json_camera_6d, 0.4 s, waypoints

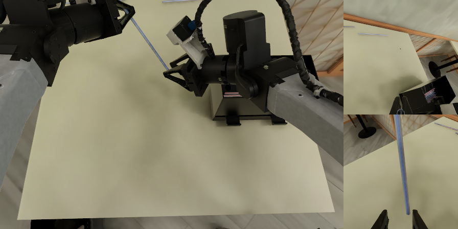R 0 -101 550, -81 -10 58, 45 -74 50, 30. L -84 -200 470, 58 -46 67, 77 5 -63, 5. Camera 654, 2 -38 -92
{"right": {"position": [0.000, -0.101, 0.550], "rotation": [-0.378, -0.663, -0.646, 0.448, -0.742, 0.500], "gripper": 0.030}, "left": {"position": [-0.084, -0.200, 0.470], "rotation": [-0.256, -0.886, -0.386, 0.775, 0.051, -0.630], "gripper": 0.005}}

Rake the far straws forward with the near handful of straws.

{"right": {"position": [0.035, -0.108, 0.512], "rotation": [-0.320, -0.622, -0.714, 0.497, -0.752, 0.433], "gripper": 0.031}, "left": {"position": [-0.095, -0.270, 0.499], "rotation": [-0.219, -0.810, -0.544, 0.849, 0.116, -0.515], "gripper": 0.003}}
